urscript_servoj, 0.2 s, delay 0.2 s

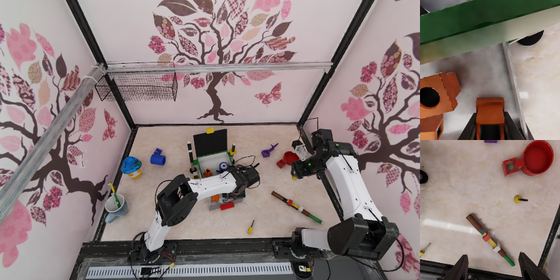R joints -9 76 76 -77 -5 -23, 254 -332 207, 25 4 -97, 24 -97 2, 61. L joints -62 118 91 -55 -13 -59, 232 -49 54, 26 0 -97, -3 -100 0, 25. Camera -125 60 888, 64 -1 -77, -3 -100 -1
servoj([-0.1484, 1.3309, 1.3300, -1.3355, -0.0798, -0.3973]) # right
rq_move(91) # right
servoj([-1.0814, 2.0673, 1.5858, -0.9557, -0.2227, -1.0321]) # left
rq_move(186) # left

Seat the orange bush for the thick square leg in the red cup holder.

servoj([-0.1504, 1.3664, 1.3917, -1.4161, -0.2064, -0.3410]) # right
rq_move(87) # right
servoj([-1.0822, 2.0182, 1.6615, -1.0440, -0.2215, -1.0325]) # left
rq_move(255) # left
